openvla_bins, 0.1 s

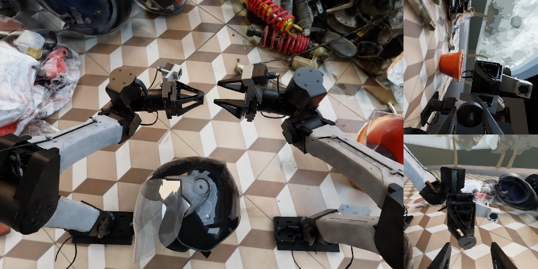R 47 -103 529, -98 -18 11, 21 -93 30, 49. L -8 -96 567, 100 -5 5, 2 -41 -91, 31. Camera 725, -1 -32 -95

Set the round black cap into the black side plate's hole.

128 128 128 128 128 128 135 128 128 128 128 128 127 69
